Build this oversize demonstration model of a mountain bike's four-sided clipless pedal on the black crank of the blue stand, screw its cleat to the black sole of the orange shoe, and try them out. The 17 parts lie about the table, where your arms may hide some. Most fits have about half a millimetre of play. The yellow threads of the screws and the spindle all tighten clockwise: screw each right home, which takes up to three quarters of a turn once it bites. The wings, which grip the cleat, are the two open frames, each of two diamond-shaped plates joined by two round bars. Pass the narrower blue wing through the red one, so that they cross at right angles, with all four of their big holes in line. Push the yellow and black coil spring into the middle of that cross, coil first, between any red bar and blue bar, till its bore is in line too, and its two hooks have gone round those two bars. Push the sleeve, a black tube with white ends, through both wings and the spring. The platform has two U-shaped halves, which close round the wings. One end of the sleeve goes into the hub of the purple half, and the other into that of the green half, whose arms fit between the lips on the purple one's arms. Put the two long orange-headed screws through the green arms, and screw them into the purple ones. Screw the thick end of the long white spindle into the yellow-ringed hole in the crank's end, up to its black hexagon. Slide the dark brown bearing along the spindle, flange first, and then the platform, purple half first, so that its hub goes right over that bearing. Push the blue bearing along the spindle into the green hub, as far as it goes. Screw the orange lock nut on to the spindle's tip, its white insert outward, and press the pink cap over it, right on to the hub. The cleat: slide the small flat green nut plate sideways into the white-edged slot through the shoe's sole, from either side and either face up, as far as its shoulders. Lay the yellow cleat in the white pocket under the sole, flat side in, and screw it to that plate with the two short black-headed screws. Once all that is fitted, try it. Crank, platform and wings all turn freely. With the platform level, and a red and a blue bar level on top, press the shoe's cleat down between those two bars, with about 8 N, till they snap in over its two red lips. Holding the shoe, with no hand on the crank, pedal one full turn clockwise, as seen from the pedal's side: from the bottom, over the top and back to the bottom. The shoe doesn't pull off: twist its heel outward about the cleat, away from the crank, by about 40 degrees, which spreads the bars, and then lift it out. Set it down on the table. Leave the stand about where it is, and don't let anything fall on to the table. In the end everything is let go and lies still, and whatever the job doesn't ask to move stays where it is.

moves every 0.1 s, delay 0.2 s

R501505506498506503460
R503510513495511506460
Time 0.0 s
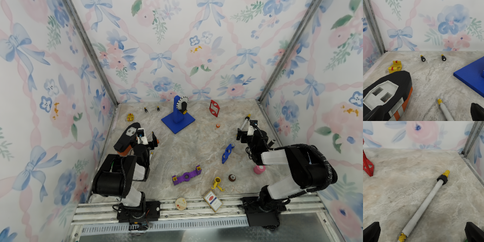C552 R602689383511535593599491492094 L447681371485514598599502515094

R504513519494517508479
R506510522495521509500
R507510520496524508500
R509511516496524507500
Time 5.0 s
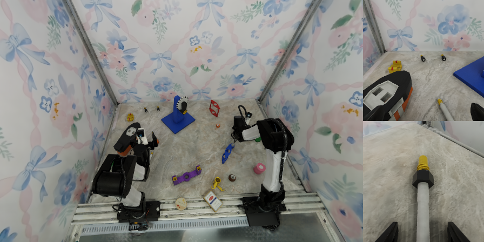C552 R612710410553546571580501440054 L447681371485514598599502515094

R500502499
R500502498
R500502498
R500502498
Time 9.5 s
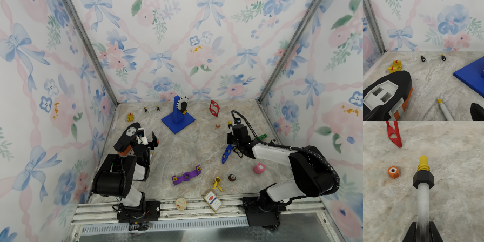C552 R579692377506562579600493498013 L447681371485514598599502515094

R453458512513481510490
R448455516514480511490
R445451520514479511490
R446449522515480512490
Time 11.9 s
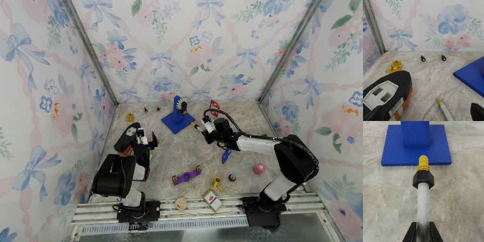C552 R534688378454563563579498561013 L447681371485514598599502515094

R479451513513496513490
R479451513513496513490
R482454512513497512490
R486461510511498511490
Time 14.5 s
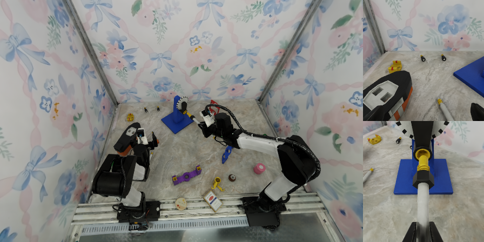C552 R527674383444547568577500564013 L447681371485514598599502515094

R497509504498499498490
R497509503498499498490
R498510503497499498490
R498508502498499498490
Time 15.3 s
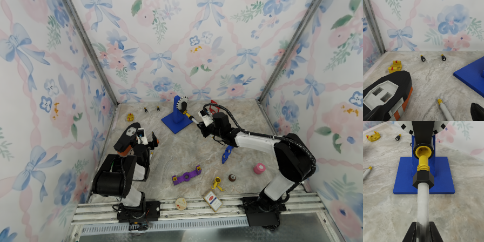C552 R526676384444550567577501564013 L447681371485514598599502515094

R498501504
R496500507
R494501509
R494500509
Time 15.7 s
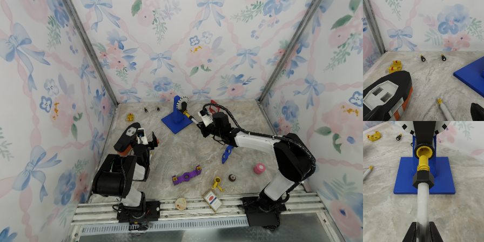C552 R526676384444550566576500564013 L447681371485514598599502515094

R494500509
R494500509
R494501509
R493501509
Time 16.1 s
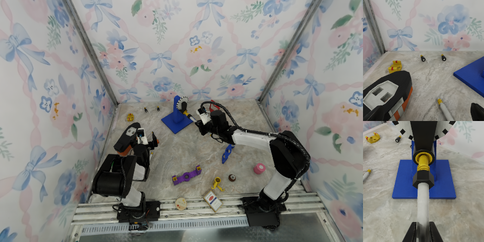C552 R523676387444550566576500564013 L447681371485514598599502515094

R496502506
R496501505
R496501504
R496501505
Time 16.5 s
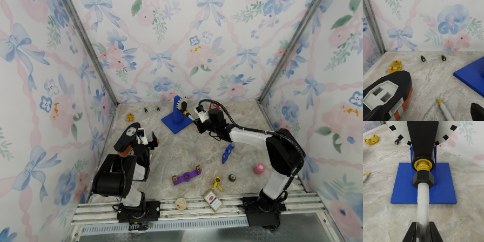C552 R521676390444550566576500565013 L447681371485514598599502515094

R495501505
R495502506
R495501506
R496501503
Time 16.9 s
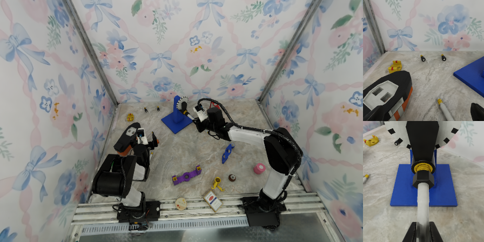C552 R520676392444550566576500565013 L447681371485514598599502515094

R498501501
R499501500
hold
hold
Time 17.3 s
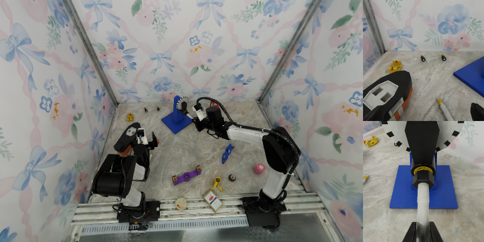C552 R519676393444550566576500565013 L447681371485514598599502515094

hold
hold
hold
hold
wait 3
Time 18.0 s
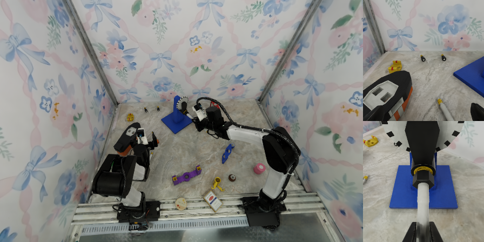C552 R519676393444550566576500565013 L447681371485514598599502515094

hold
R499501500499500500529 L510497511499506500460
R499502500499500500529 L520493523499512500460
R499502500499500500524 L523492527499514501460
R506501495 L528491530498517501469
R510498492 L531494528496519502479
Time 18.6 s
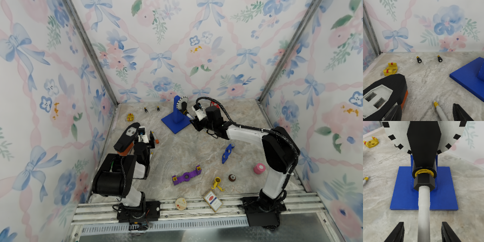C552 R518675393444549566576500565041 L450679375490513599600501510051

R511497491 L527496524496517502493
R517493483500500498500 L529494524496518502500
R521486477 L531495524495520502500
R520485479501500498500 L525496520496517502500
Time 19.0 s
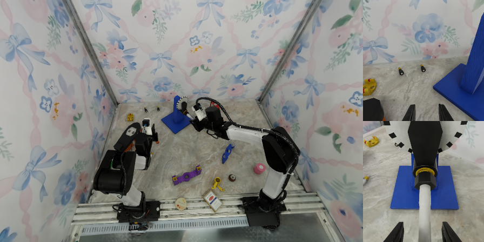C552 R519676392444550566576500565042 L458675384506513599600501493025

R523483476507496495500 L527492519496519502500
R526488472512493490500 L530492518496521502500
R523495475510494491500 L524494515497517502500
R520490480514493490500 L525490514497518501500
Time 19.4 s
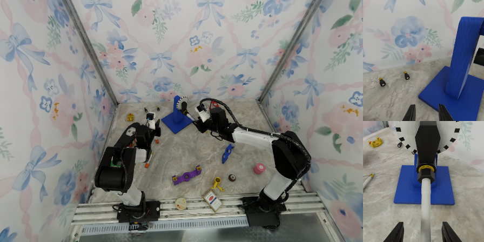C552 R523671386443549566575496566042 L466672391523516596597501476025

R519488482517491490500 L527490512496520501500
R523491478520490488500 L531482514497523501500
R524490477522490487500 L532477513498525500500
R522489478523489486500 L531478508498526500500
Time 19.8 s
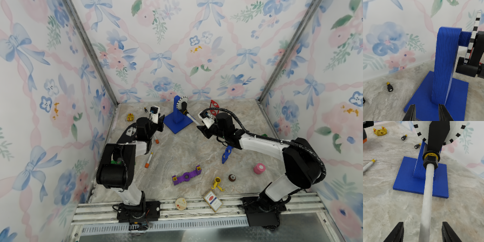C552 R529671379443547567568481571042 L473667396540517590591500459025

R520489478524489486500 L530480505497527500500
R520491477524490486500 L528479500497527500500
R520493476524490486500 L527477497497528499500
R520494477524491485500 L519486495497520500500
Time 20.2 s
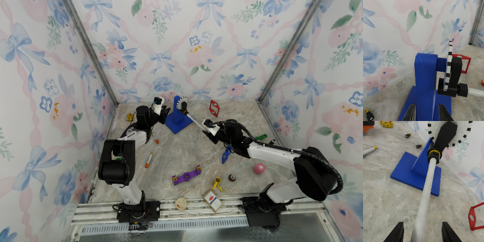C552 R535670372441541570556459572042 L482657401561515578579500439025

R520495478524491485500 L511496494497513500500
R518496479524491485500 L504505494496507501500
R517498481524492485500 L501506497497504501500
R513499486524492484500 L500503500
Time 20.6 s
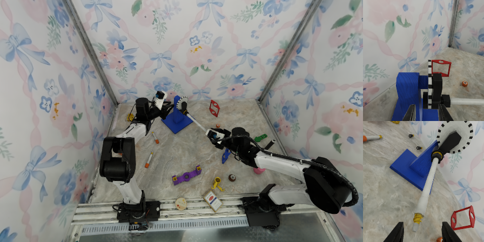C552 R541671365439534572542437565042 L488651401574515566567498426025

R510499490524493484500
R506499496524493484500 L499499502
R503499500524494485500 L498498502
R501501504524494484500 L499498501
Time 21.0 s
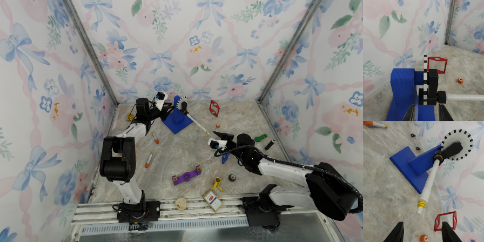C552 R544672362438527573526419552042 L488653400575517564565496424025

R501503505524495484500
R501502504524495484500
R501500503525496484500
R502499502525496484500
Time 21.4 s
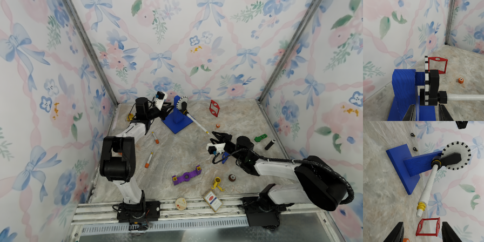C552 R543674363437521575510407535042 L488653400575517563565497424025

R503498501526497484500
R503498499525497484500
R504498499525498484500
R505497498525498484500
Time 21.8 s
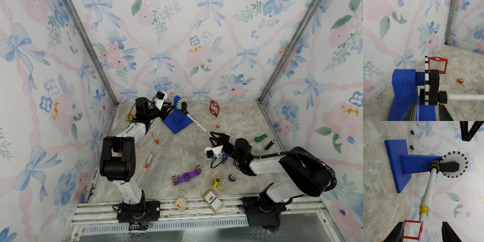C552 R542676365436515576494401514042 L488653400575517563565497424025

R505498496525498484500
R506497495525499484500
R507496494526500484500
R507494494520500489500
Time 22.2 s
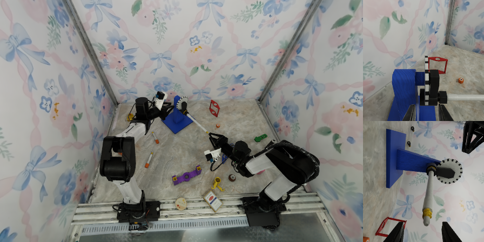C552 R541678366435508576479403492042 L488653400575517563565497424025

R507492495513500493500
R506490495509500498500
R506493496505500499500
R506497496
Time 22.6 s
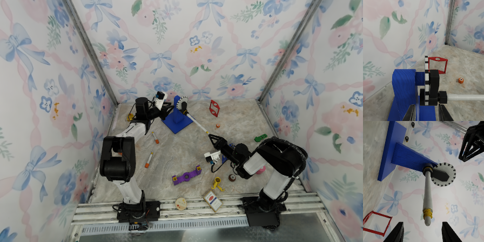C552 R542678365435502576469408476042 L488653400575517563565497424025

R506499496
R505499497
R503497498
R502495499
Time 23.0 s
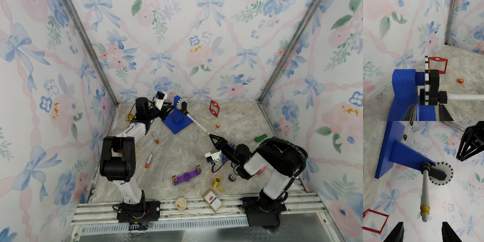C552 R542677365435501576468409474042 L488653400575517563565497424025

R501494499
R501494499
R500494500
R500495500
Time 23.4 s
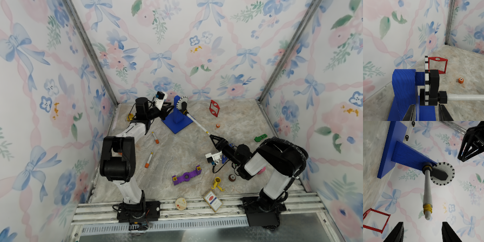C552 R543678364435501576468409474042 L488653400575517563565497424025

R500496500
R500496500
R500496500
R500496500
R500496500
R500497500
R500497500
R500497500
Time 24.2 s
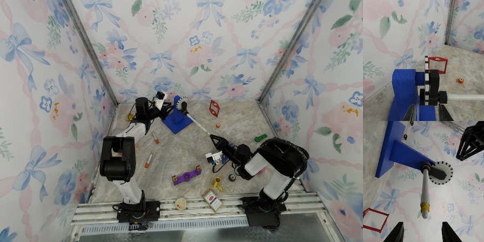C552 R543677364435501576468409473042 L488653400575517564565497424025

R500498500
R500497500
R500497500
R500498500
R500497500
R500497500
R500498500
R496497505 L505503503
R492497510 L510506506
R488497514502501501500 L513509509
R487500518 L515510509
R487506518 L514509509
R487507516 L512506508
R490508512 L509503506
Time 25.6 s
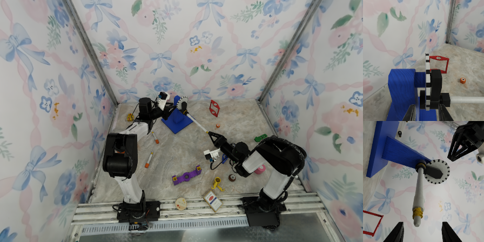C552 R541674368435497576470409470042 L491656403575518563565497424025

R491512511497500498500 L508501505
R492515510496501498500 L506500504
R491515511496501498500 L506501504
R492513509496501498500 L505502502
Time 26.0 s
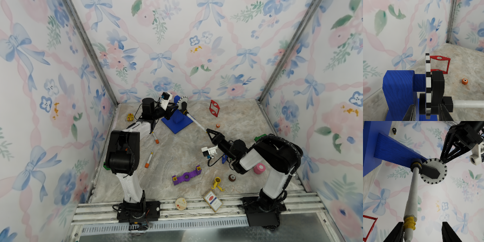C552 R538672371435494576471410468042 L494658405575518564565498424025

R492511509496500498500 L506503503
R491513510496500498500 L507503503
R492515510495500497500 L507503503
R493517507495500497500 L506502502
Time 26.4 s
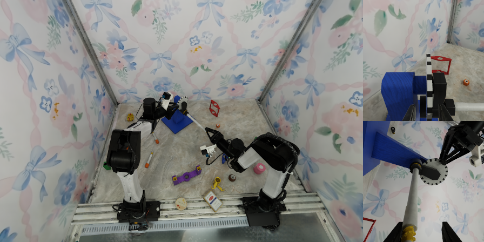C552 R536672373436492576472410467042 L495659406575517564565498424025

R495517505494500497500 L504500501
R495518504494500497500 L502499500
R495517504494500497500 L502499500
R495517504494500497500 L502500499
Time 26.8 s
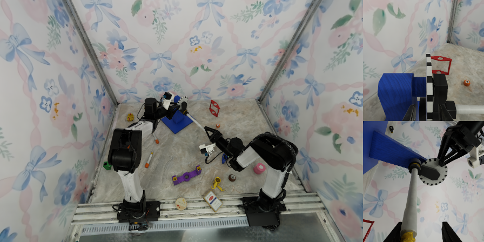C552 R536672374436492576472410467042 L496660407575517564565498424025

R496516503494500497500
R498516502494501497500
R499516501494501497500
R500515501495501496500
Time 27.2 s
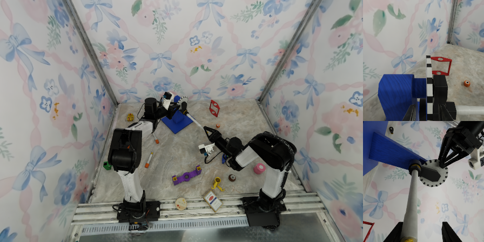C552 R535672375435492576473410467042 L496659407575517564565498424025

R500513501495500497500
R500511501496500497500
R500507501497500498500
R500504500
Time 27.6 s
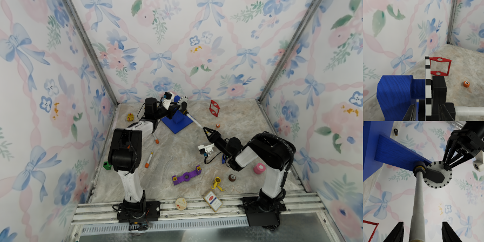C552 R534675375436495577471409470042 L496659407575517564565498424025

hold
hold
R500497500
R500497500
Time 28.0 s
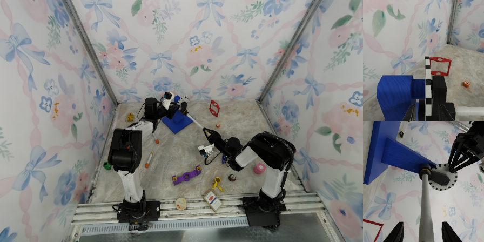C552 R534677375436498577469409472042 L496659407575517564565498424025

R500497500
R500497500
R500497500
R500497500
R500497500
R500498500
R500496500
R500494500
R500494500
R500494500
R500495500
R500496500
R500496500
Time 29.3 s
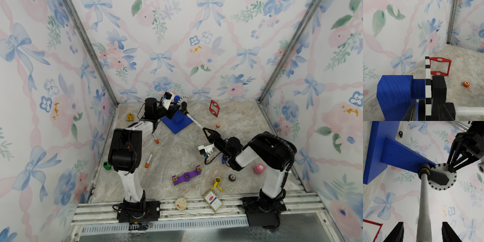C552 R534676375436498577469409472042 L496659407575517564565498424024

R500496500
R500498500
hold
hold
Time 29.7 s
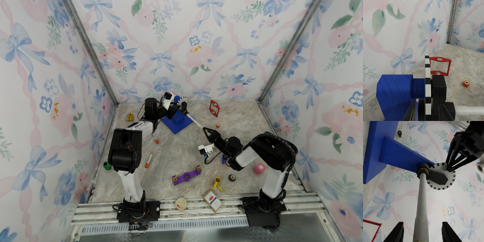C552 R534675375436498577470409472042 L496659407575517564565497424024

R500500500500500500495 L500500500501500500495
R500500500500500500495 L500500500501500500495
R500500500500500500490 L500500500501500500490
R500500500500500500490 L500499501501500500490
R500500500500500500490 L500499501500500500492
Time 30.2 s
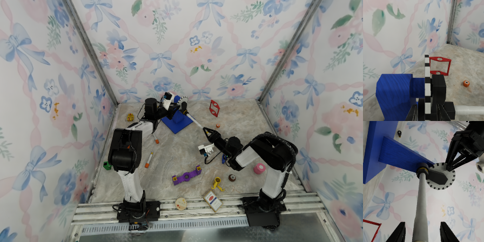C552 R534675375436498577470409472036 L496660407575517564565498424018

R500500500500500500490 L500500501500500500494
R500500500501500500490 L500500501500500500495
R500500500500500500490 L500500501500500500495
R500500500500500500491 L500500501500500500495
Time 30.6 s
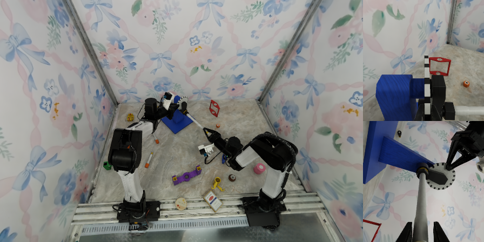C552 R534675375436498577470409472021 L496659407575517564565498424005

R500500500500500500492
R500499500501500500495 L500500501499499499505
R500499500501500500495
R500499500501500500505
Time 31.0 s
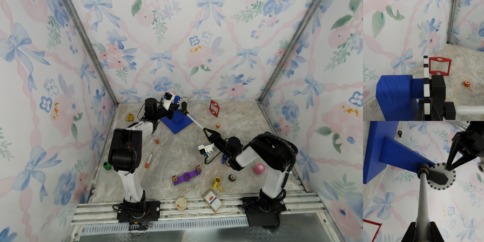C552 R534675375436498577469409472015 L496659407575516564565500424005

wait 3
R500499501
R501498502499500499500
R501498502
R500497502498499498500
R499497502484498517500
R499498502470497535500
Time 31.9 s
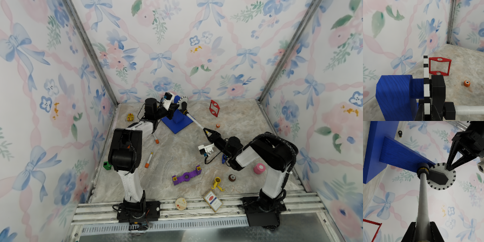C552 R534675375436498577469409472015 L496659407575516564565499424005

R499499502459497552500
R499499502453496560500
R499499502450496564500
R499499502448496566500
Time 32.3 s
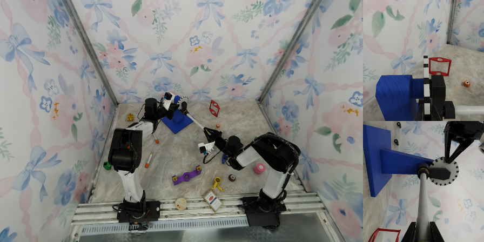C552 R534675376436499577497400497015 L497659407575516564565499424005

R498499502448496567500
R498499502447496568500
R498499502447496568500
R498500502447496569500
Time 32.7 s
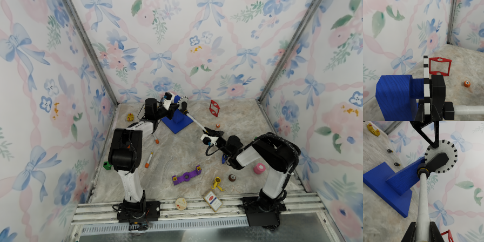C552 R534676376436499577551425542015 L497659407575516564565499424005

R498499502447497569500
R498499502447497569500
R498499502447497568500
R498499502447497568500
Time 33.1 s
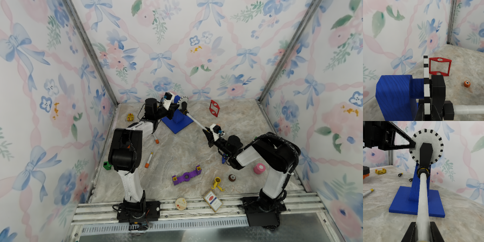C552 R534676376436499577577496564015 L497659407575516564565499424005

R498499502447497568500
R498499502447497568500
R498500502447497568500
R498500502447497568500
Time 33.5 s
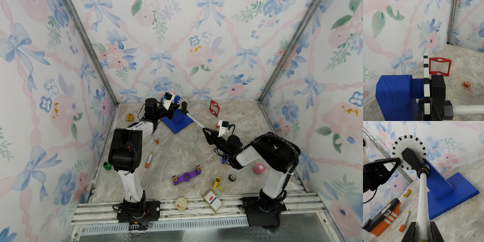C552 R533676376436499577555570546015 L497659407575516564565499424005

R498500502448497568500
R499500502448497568500
R499500502462498549500
R499500501476498531500
